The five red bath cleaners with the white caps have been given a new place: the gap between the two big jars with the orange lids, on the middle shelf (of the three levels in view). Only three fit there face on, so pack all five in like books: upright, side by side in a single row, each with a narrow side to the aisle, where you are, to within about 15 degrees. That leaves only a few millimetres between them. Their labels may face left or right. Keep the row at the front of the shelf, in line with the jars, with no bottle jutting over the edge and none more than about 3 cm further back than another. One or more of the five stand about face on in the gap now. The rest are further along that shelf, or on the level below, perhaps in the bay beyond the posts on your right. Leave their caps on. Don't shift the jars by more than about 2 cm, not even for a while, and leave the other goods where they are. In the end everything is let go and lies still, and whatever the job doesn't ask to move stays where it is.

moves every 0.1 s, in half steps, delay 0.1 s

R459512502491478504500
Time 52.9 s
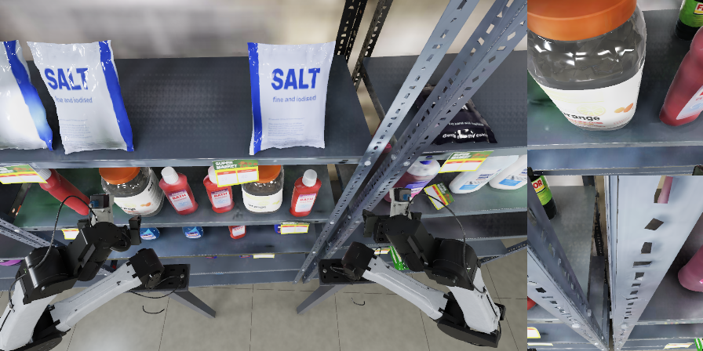C559 R583677331497557582600499504092 L407677324496556583600503502092

R420526502484458507500
R376528499480440510500
R354528495480432510500
R353528490481434502500
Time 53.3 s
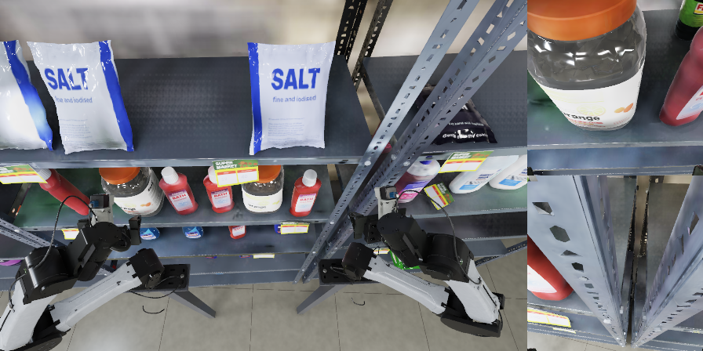C559 R571679332477560577597506524092 L407677324496556583600503502092

R358528487486440499500
R374524488492454498500
R383522492496466497500
R394520501504480499500
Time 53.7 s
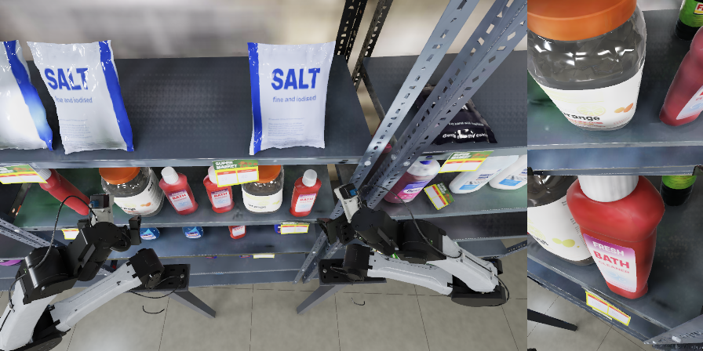C559 R547682331453563562584510553092 L407677324496556583600503502092

R397518505510486500500
R395520503516490499500
R395520503522492500500
R392524500526494501500
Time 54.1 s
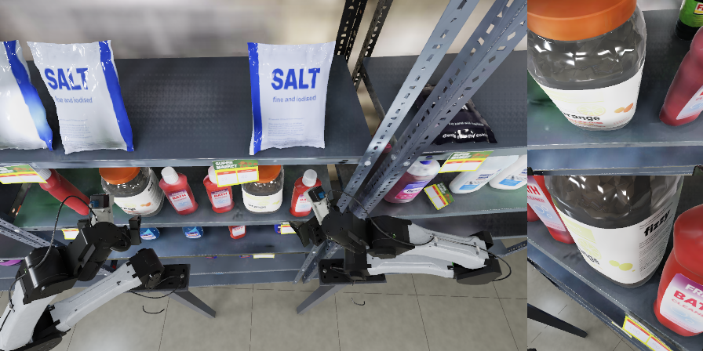C559 R524685331443557559576510564092 L407677324496556583600503502092

R390524500532496502500
R395524497535498501500
R401526494537502499500
R403516494538508504500
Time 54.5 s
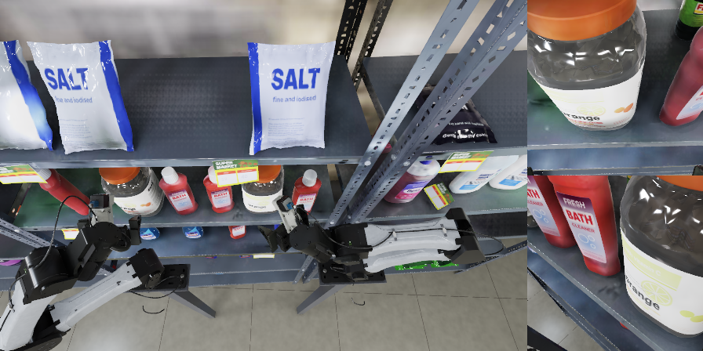C559 R505688329436544563573508568092 L407677324496556583600503502092

R403506496538512506500
R409504508534518503500
R409496516532524504500
R425488526524526505500
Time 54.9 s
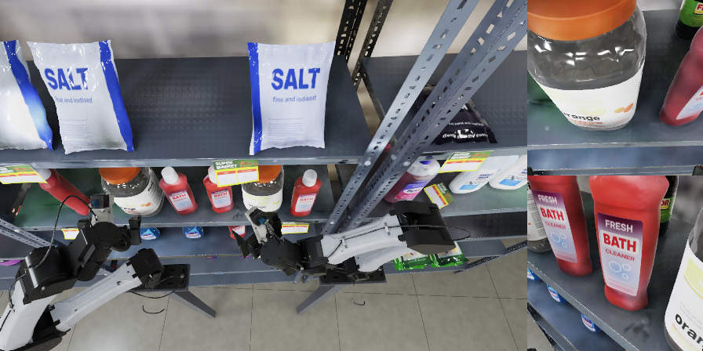C559 R487692329437530572576501565092 L407677324496556583600503502092

R446488534514526501500
R471486523507518504500
R480478508502512509500
R489478506502508511500
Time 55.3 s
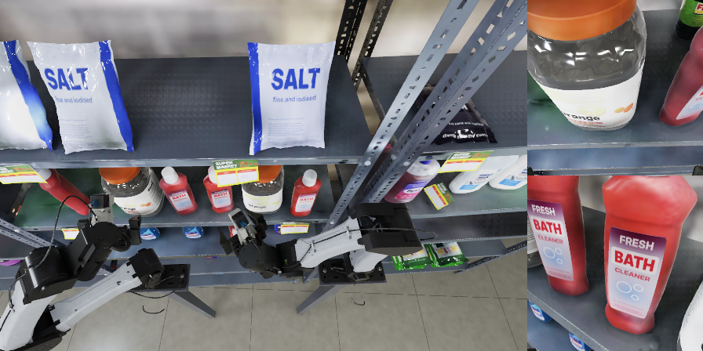C559 R479694331444525579581495558092 L407677324496556583600503502092

R487478503500506510500
R487482503500504508500
R487484502500504508500
R487484502500504508500
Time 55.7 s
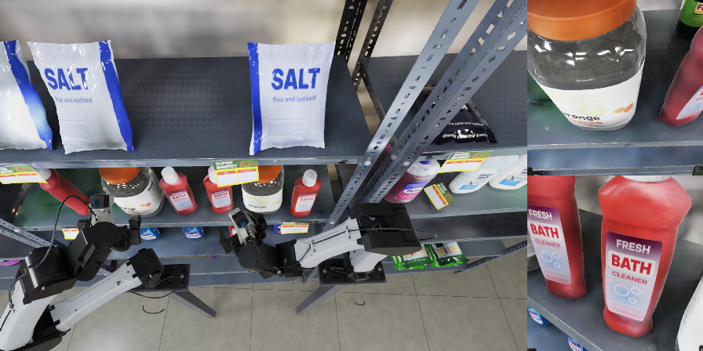C559 R479693331445525580582496558092 L407677324496556583600503502092

R487484502501504506500
R487484503501504506500
R487484503501504506500
R487484502501504506500
R487484502501504506500
R487484502500504508500
R487484502501504506500
R487484502499504506500
R487484503499504506500
R487482503500504508500
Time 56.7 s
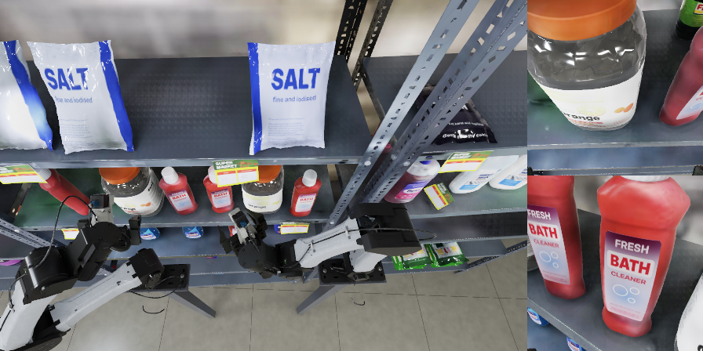C559 R479693331445525580582495557092 L407677324496556583600503502092

R485482501500502510500
R485482501500502508500
R487486502499502506500
R487486502
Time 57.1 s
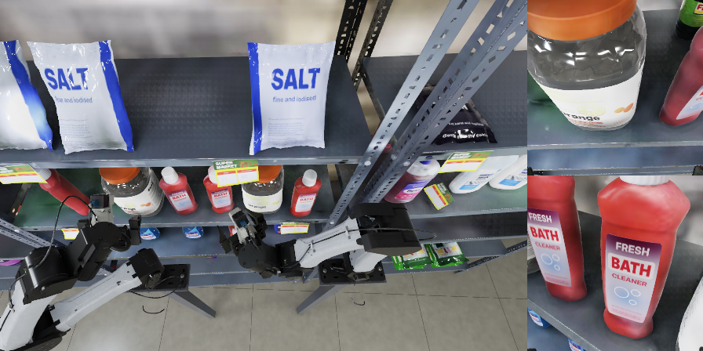C559 R479692331445524580582497557092 L407677324496556583600503502092

R488486500499502506500
R487486502499502506500
R487486502499502506500
R488486500499502506500
R488486500499502506500
R487484502501502506500
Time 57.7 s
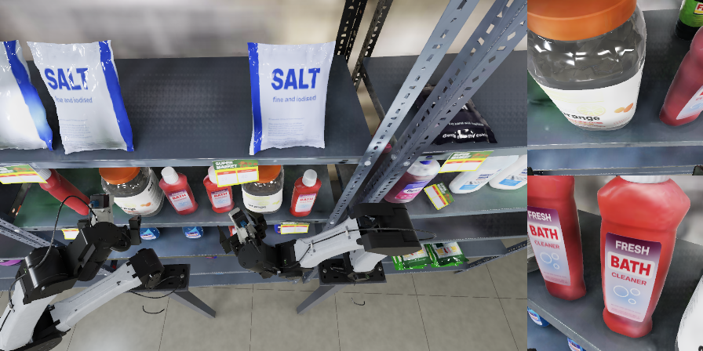C559 R479693331445524580582496557092 L407677324496556583600503502092

R487484502500502508500
R476480526498516510500
R467476552498530510500
R456474577500542512500
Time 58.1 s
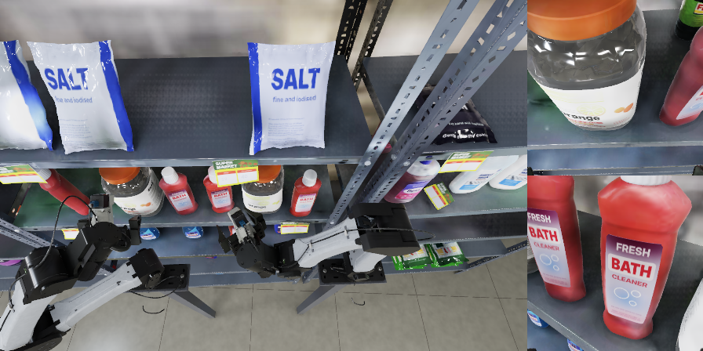C559 R478693333447525581583496555092 L407677324496556583600503502092

R454472585501546515500
R461480580502540513500
R469482573502534513500
R477484565502528511500
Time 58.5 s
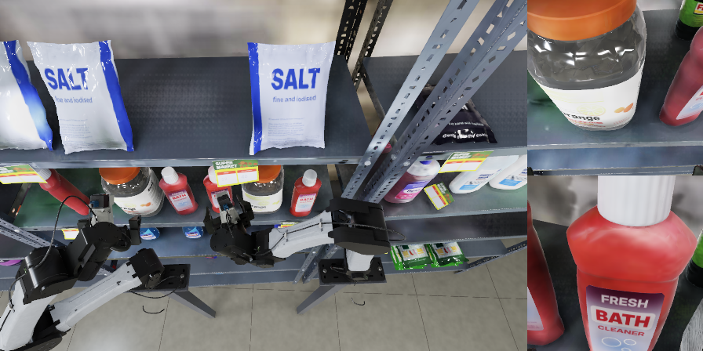C559 R471691345464524590592496538092 L407677324496556583600503502092

R480486557502522511500
R482488549502516509500
R483490545503512505500
R480490539501508504500
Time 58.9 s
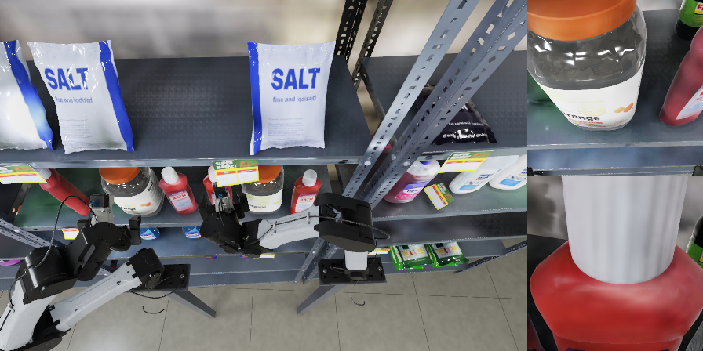C559 R469691353473524593596497529092 L407677324496556583600503502092

R479488534501506506500
R488492520501504504494
R496502507502502502494
R498502502502502500460
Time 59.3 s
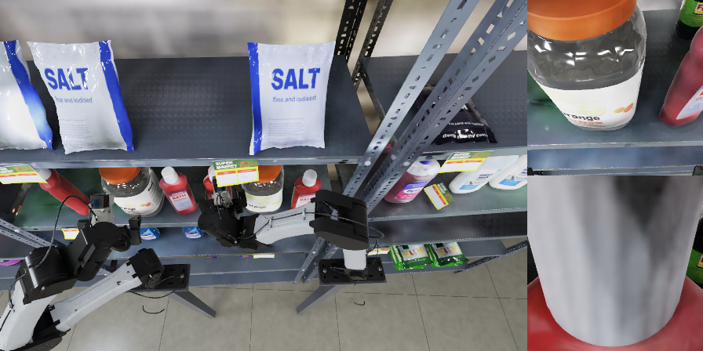C559 R468691357475523594597499526087 L407677324496556583600503502092

R498504502500502500460
R500506502500502498460
R500506502500502498460
R500506502501502496460
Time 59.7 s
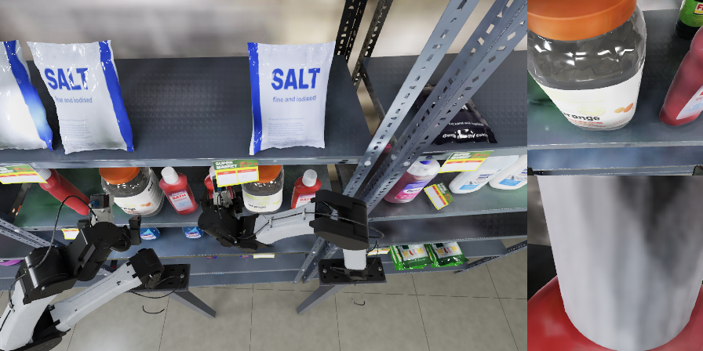C559 R468690357475523594597500526075 L407677324496556583600503502092

R496468489503486505490
R491432474506470511490
R494434460508452512490
R491434455508440512490
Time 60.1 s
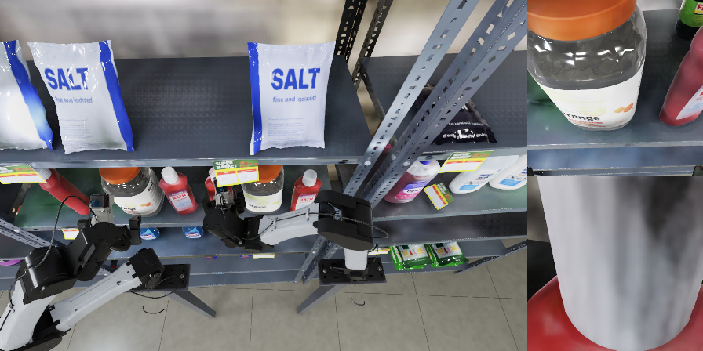C559 R468690355467523592594500534075 L407677324496556583600503502092

R494446470508448512490
R493456486506458511490
R493486493503472505490
R497516493499484496490
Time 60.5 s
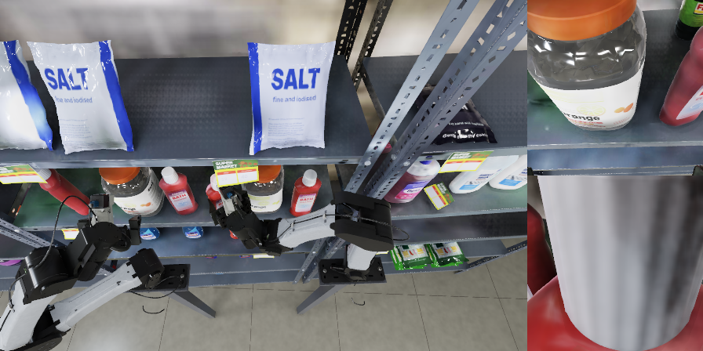C559 R469690350443522579581500558075 L407677324496556583600503502092

R497514495499492496514
R498510498498496498514
R500510498498496498512
R498506500
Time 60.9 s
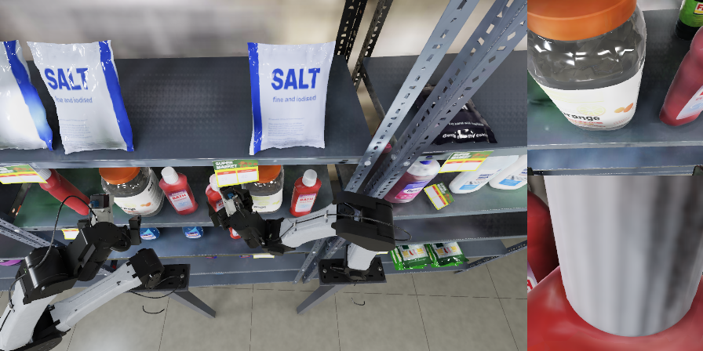C559 R469691349442523578580499560087 L407677324496556583600503502092

R500504500
hold
R511500494500502502500 L524510491493514503500
R522496484500504502500 L551520482489530506500
R537492467499506504500 L568520475488540508500
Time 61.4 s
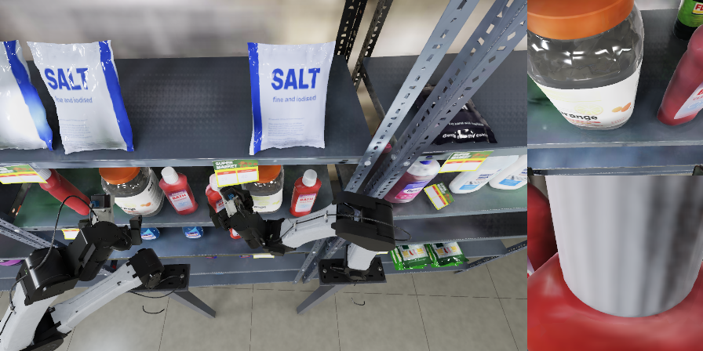C559 R470693349442524578580498560087 L408677324497557582600502502092

R547480450500506508500 L581518472490550510500
R554480436498506510500 L589514473494554509495
R561482431496506509500 L594512478498558508495
R578478438489504506500 L601510484503562507493
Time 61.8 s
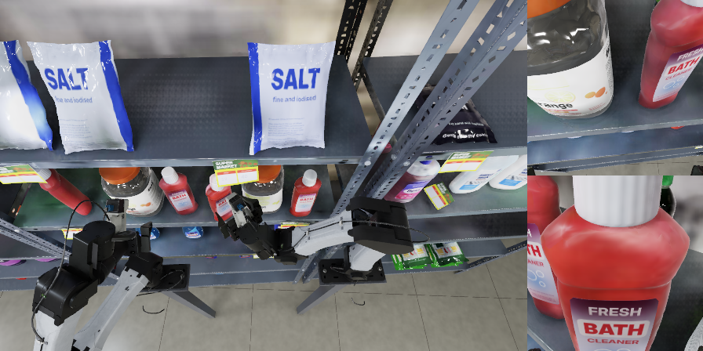C559 R477693340442525577579497561087 L416679320503561579600504493089

R594474450483502505500 L604506489505564505500
R594458470474500509500 L606504499509568504494
R584452480467498512500 L609504508512572500500
R582448486463496511500 L606506520519576496494
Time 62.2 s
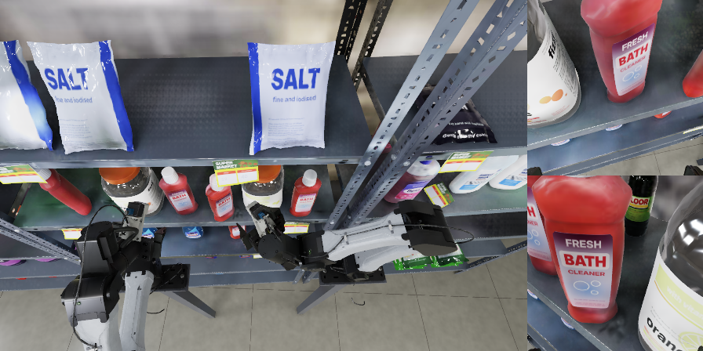C559 R494691333444536574578494562087 L427682320515562577597507476082

R584446489461494510500 L602500531526582491495
R593436493461496512495 L589504535531582478493
R601430494460498514495 L576502538534576464495
R613436495467502512500 L561510533535568460500
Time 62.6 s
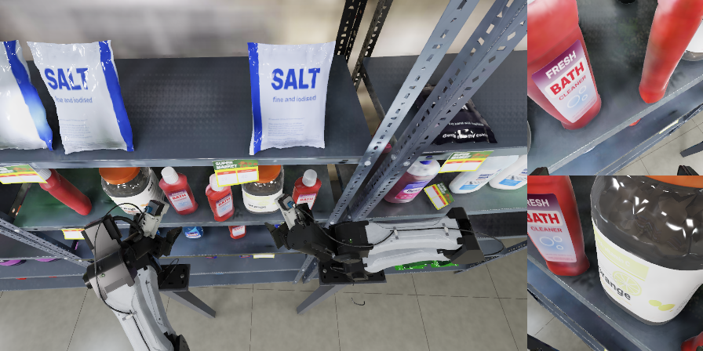C559 R515687332447553566577499563084 L438688325542557571585502448074

R618438493473502511500 L547514532535558460500
R624442493483510511500 L543506527535548466500
R630442492492514511500 L545500517530538472500
R629442496504522509500 L540500502511526478500
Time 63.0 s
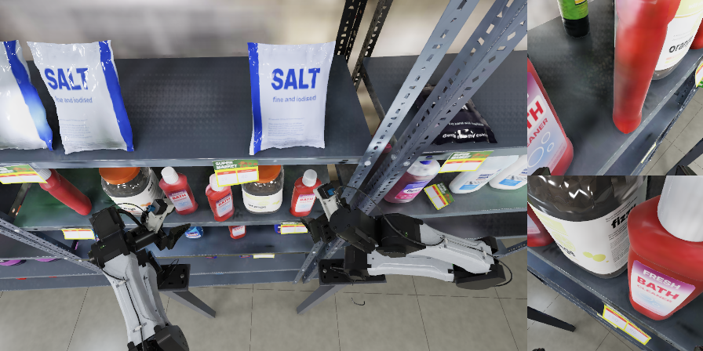C559 R543681332453563562583506556083 L444694333570537561565503424073

R629446500513526505500 L527506495497514485500
R609458498518522500500 L515492497498506489500
R600466500521524498500 L508480500502504492500
R574476499517518497500 L506482501503502495500
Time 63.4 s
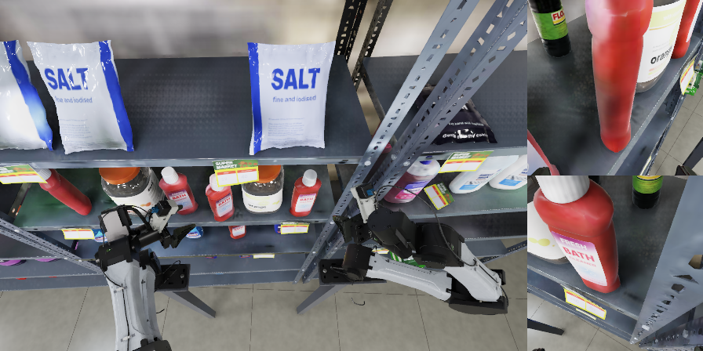C559 R561678331462561569589504546083 L446694333575534557561500421073

R551480500513514498500 L506482499503504496500
R524478503508508502500 L507484497
R507476506507506506500 L505486497
R503474505507504507500 L505486497
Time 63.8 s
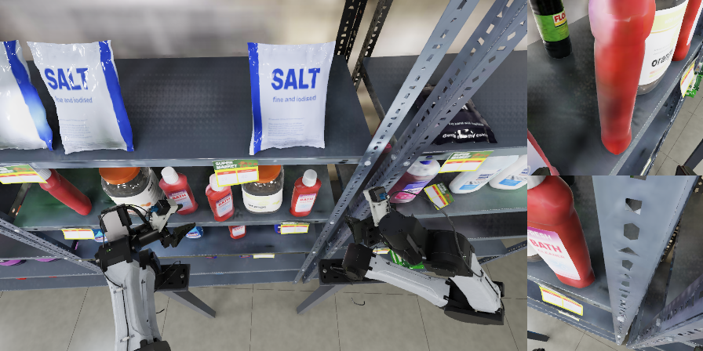C559 R568678330468560573591500541083 L446694333575533558561499421073

R503476505505504507500 L505486497
R503478505505504507500 L505486497
R503476505505504505500 L505486497
R503478505505504505500 L505484497
R503478505505504505500 L504484499
R501478504505502505500 L504484499505504497500
R501478504505502505500 L504484499505504497500
R503478505505502505500 L505484497505504497500
R503478505505504505500 L507484497505504497500
R503478505505504507500 L507484497505504497500
R504478503505504507500 L505484497505504497500
